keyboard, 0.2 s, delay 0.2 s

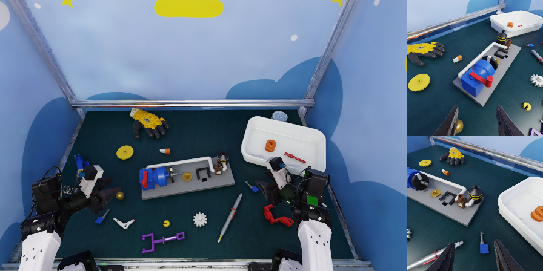R 207 709 391, -52 46 72, 81 -1 59, 45. L -301 698 359, 62 40 67, 73 0 -68, 46. Camera 883, 0 77 64, 100 0 0

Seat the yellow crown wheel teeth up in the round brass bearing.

R> a3 r2 s5 i1 q1 x1 L> x1
